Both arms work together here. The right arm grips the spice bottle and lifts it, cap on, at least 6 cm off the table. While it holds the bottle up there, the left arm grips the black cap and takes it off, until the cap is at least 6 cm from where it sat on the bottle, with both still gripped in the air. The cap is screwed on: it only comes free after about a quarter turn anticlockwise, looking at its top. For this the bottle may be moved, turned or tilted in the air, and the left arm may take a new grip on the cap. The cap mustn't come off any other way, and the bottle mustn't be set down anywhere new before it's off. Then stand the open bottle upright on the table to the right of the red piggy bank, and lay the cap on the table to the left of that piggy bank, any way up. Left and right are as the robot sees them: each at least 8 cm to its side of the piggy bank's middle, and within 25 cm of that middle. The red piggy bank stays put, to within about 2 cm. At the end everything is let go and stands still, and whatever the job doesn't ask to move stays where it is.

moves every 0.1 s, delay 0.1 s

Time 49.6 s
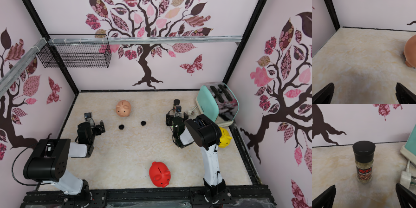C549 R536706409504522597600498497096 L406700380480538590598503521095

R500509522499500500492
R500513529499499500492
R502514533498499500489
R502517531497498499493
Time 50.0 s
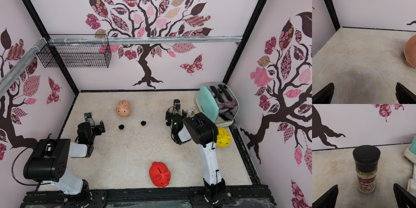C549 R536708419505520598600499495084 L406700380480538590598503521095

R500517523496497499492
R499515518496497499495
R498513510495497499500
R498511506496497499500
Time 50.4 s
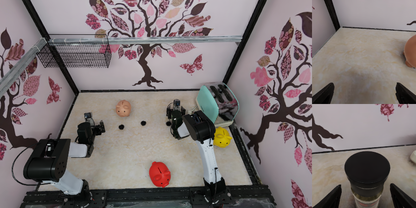C549 R536710425505520598600499495078 L406700380480538590598503521095

R499509502496498499460
R499509501496498499460
R500509500496498499460
R499509500496498499460
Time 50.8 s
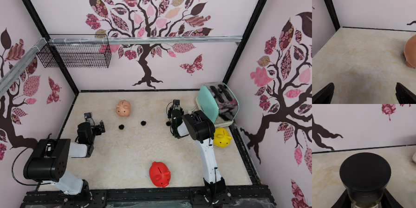C549 R536710426505520598600499495043 L406700380480538590598503521095

R500508499496498499460
R500509499496498499460
R499500499496495499490 L505497496500504500500
R498492498496493499490 L511494493500508500500
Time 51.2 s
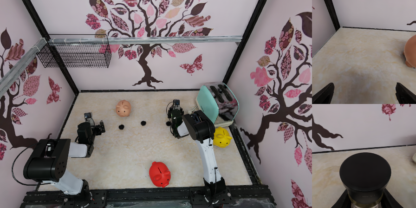C549 R536710426505520598600499495043 L406700380480538590598503520095

R495466493496484499490 L528485480500519500500
R491440487497476499490 L543476470500529500500
R481422472499465500490 L555472463499538500500
R468411462503457503490 L561475460497543500500
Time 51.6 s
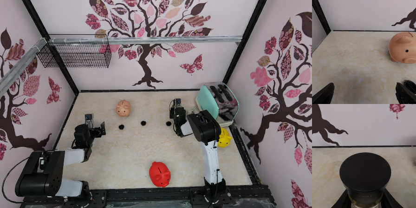C549 R537701423490527596599497511043 L416690374501534594600501499095

R454431443503450503490 L564485456493545501500
R445457428501446501490 L565492452491546501500
R440480417499444500490 L565489451491546501500
R440488412498443500490 L566481452493547501500
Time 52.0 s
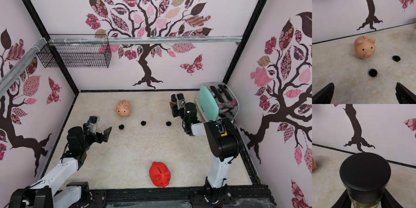C549 R523685403443525578581499559043 L435682361543536583588501453095

R442483410500444501490 L566476451494547501495
R444476407503444502490 L566475448495547500495
R446476404503444503490 L564477448495547500500
R446481401502444503490 L561477450495546500500
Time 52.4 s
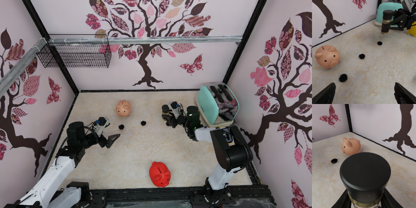C549 R507681380413525541543499590043 L455672349575538554558501419091

R449490399500445503490 L558480458496546500500
R453495399499446503490 L554483465497545500500
R462495410500452503490 L550490475497544500500
R469492422501458504490 L548493482498544499500
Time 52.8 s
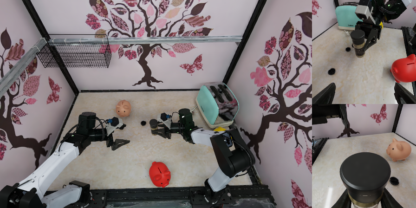C549 R492682353404526495495500600043 L473669343590542515517497402091

R482491446500470505490 L539493489500538498500
R491493462499479504490 L531495491500533497500
R498495476497487503490 L517496488499523496500
R500493483497491503490 L509495486499516496500
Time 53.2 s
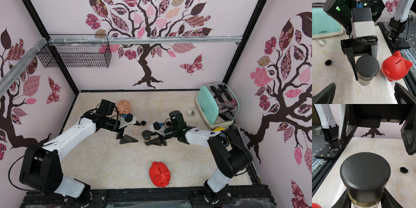C549 R489683345406526480479498598043 L482669346590543490490498401091

R500491487497493503490 L502494485498510496500
R500490488497493504490 L502492487497506496500
R500490488497494504490 L502492490497504497500
R500490488497494503490 L502493492497503497500
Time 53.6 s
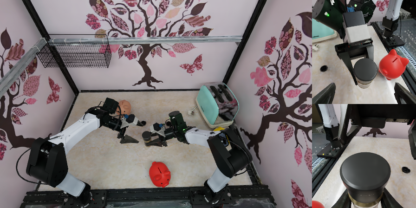C549 R489683344406526479478498598043 L483669344590542485484500401091

R500489488497494503490 L502493492496503497500
R500489488497494503490 L502493493496503497500
R500489489497494504490 L502493493496503497500
R500489489497494504490 L502492494496503497500
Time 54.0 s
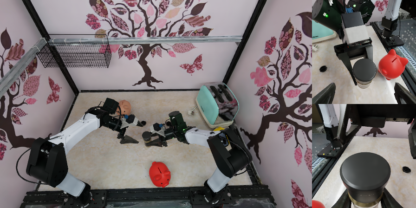C549 R489683344406526479478499597043 L483669344590542485483500401091

R500489489497494504490 L502492494497502497500
R500489489498494504490 L502492494497502497500
R500489489498494504490 L502493494496502497500
R500489489498494504490 L502493494496502497500
R500489489497494504490 L502493494496502497500
R500489489497494504490 L502493494497502497500
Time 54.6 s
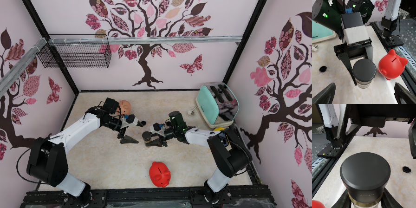C549 R489683344406526478477499597043 L483669344589542485483500401091

R500489490498495503490 L502493494497502497500
R500490491498495503490 L502493494496502497500
R499490491498495503490 L502493494496502497500
R499490492498495503490 L502493494496502497500
R500490492498495503490 L502493494496502497500
R500491492498496503490 L502493494496502497500
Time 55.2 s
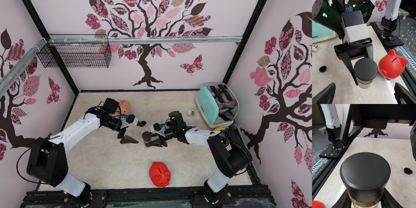C549 R489682343406525477476499597043 L483669344589542485483500401091

R500492492498496502490 L502493494497502497500
R500492492498496502490 L502493494497502497500
R500492492498496502490 L502493494496502497500
R500492492498496502490 L502493494496502497500
R500492492498496502490 L502493494496502497500
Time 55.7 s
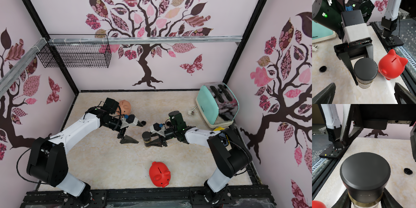C549 R489682343406525477476499597043 L483669344589542485483500401091

R500492493498496503490 L502493494496502497500
R501493494499497502490 L502493494496502497500
R500493494499497502490 L502493494497502497500
R500493494499497502490 L502493494496502497500
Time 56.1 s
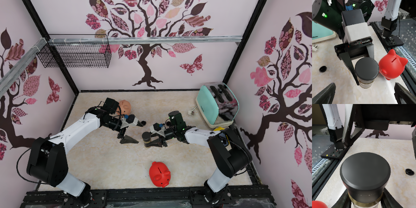C549 R488682343406525476475500597043 L483669344589542485483500401091

R500493495499497502490 L502493494496502497500
R500494495499497502490 L505494493496503497494
R500494496499497502490 L508495492497504497494
R500495496499498502490 L516497490496507497489
R500496496499498502490 L521500489496509497492
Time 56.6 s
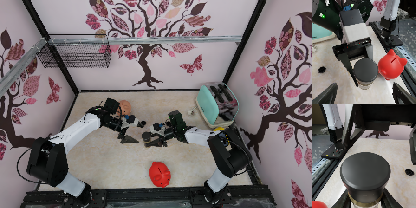C549 R488682343406524476475499597043 L484670342589542482481500402082

R501497497499498502490 L523500490496510497490
R501498497499498502490 L521499491497509497494
R501498497498498502490 L515495494498507497495
R501498497498498502490 L510493495498505497500
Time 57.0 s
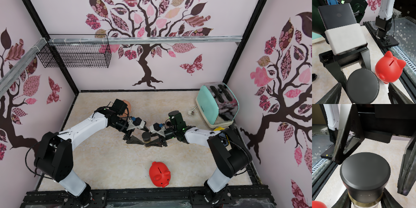C549 R488682343406524476475499597043 L491672341587542474473498404072

R501498496498498502490 L505492496498504497460
R501498496498498502490 L503493495497503497460
R501498496498498501490 L502494495497503497460
R501498496498498501490 L502494495497502497460
